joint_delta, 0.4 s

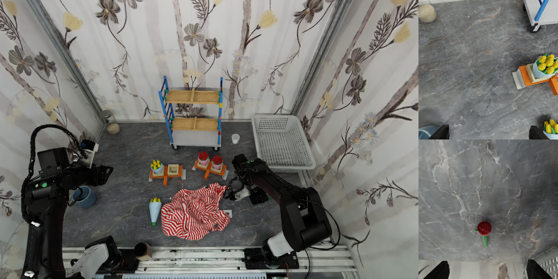R joints 20 87 55 -62 25 -78, 236 -289 74, 7 -42 -91, 99 17 0, 64. L joints 21 55 63 -56 22 21, 262 337 251, 69 -14 -71, -18 -98 1, 70. Camera -123 -67 891, 63 0 -77, -1 -100 0

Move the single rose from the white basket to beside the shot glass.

R471507448592501462501 L500500500500500500501
